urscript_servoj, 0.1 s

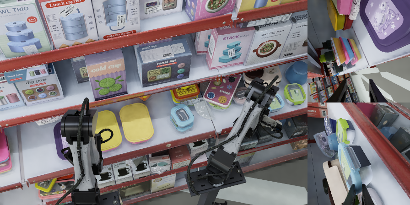R joints -48 152 49 73 8 95, 291 -588 82, 46 -73 -51, -28 43 -86, 12. L joints -15 119 9 57 -47 48, 259 291 168, 59 61 -54, -38 -37 -84, 35. Camera -423 113 1562, 50 -13 -85, -25 -97 0
servoj([-0.8338, 2.6612, 0.8484, 1.2774, 0.1449, 1.6511]) # right
rq_move(222) # right
servoj([-0.2540, 2.0724, 0.1579, 1.0007, -0.8264, 0.8300]) # left
rq_move(159) # left

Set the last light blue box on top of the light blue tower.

servoj([-0.9095, 2.5031, 0.6735, 1.2995, -0.1017, 1.5135]) # right
rq_move(255) # right
rq_move(157) # left
